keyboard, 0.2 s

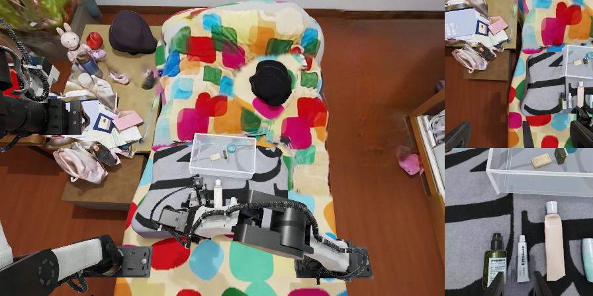R -73 848 221, -1 79 61, 100 3 -2, 28. L -349 471 306, 0 88 48, 100 -1 0, 94. Camera 964, 1 89 45, 100 -1 0

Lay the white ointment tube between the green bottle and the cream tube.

R> d1 r2
